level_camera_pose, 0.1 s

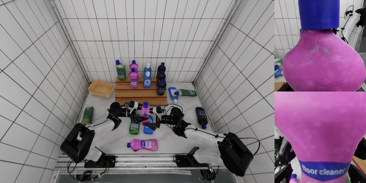R 54 654 333, -99 6 15, 16 3 99, 92. L 49 611 339, 99 -11 -6, -6 0 -100, 71. Camera 889, 0 76 64, 100 1 0
R513663333401506515516503599092 L512653335599489494494500400071

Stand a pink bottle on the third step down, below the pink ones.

R511663335402504519519502598092 L512653335599489494494500400052
